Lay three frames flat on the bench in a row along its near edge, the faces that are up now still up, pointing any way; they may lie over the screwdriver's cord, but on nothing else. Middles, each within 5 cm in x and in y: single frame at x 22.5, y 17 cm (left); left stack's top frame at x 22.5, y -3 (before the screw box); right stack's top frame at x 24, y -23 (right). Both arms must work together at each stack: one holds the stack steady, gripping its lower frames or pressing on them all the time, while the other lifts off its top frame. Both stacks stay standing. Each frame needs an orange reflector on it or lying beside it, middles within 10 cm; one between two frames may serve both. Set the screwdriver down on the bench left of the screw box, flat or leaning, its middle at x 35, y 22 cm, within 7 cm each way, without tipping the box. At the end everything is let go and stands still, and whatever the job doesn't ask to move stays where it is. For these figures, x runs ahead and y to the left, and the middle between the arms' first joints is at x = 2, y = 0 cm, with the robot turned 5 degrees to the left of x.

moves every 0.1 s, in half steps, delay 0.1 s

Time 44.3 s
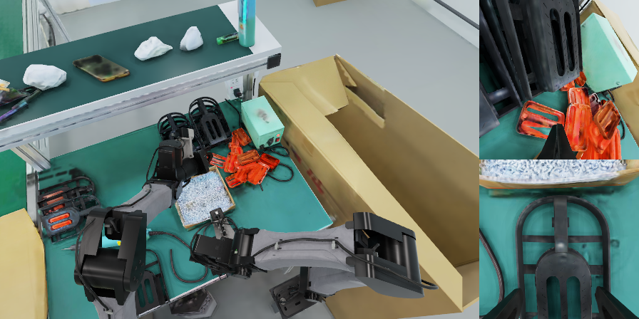C558 R490695297484593534590500543074 L478687373551549571578439486000

R527518490494502489500 L498504504
R526518492494502489500 L498504504
R526516492494502489500 L500504504
R526516492496500489500 L501504503
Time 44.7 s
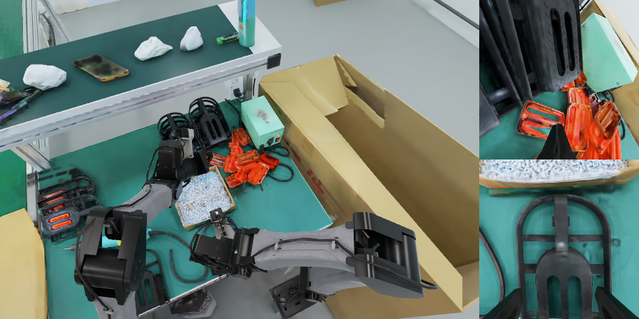C558 R490695297483593533590501543074 L478687373551549571578439486000

R525516494496502489500 L501504503
R525516494496502489500 L501504503
R525516494496502489500 L501504503
R525516494496500489500 L498504504
R525516494496500489500 L498504504
R525516494496500489500 L499504502
R524514496496500489500 L501504503
R524514496496500489500 L501504503
R521512497498500490500 L499504502
